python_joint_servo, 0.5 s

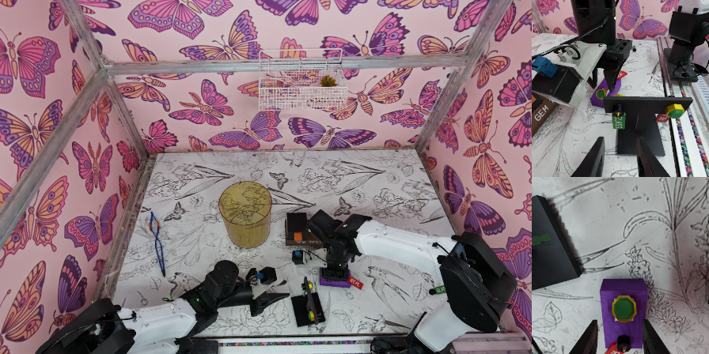R joints 43 93 58 -51 -2 -40, 200 -107 60, 1 6 -100, 99 -12 0, 38. L joints -47 66 7 37 31 12, 136 31 116, 17 -93 -32, -98 -18 0, 29. Camera -117 66 887, 64 0 -77, -2 -100 -2
right.servo_j([0.743, 1.631, 1.004, -0.890, -0.032, -0.695])
right.gripper.move(0.038)
left.servo_j([-0.822, 1.144, 0.120, 0.645, 0.534, 0.205])
left.gripper.move(0.029)

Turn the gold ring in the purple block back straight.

right.servo_j([0.745, 1.663, 0.979, -0.814, -0.038, -0.693])
left.gripper.move(0.030)
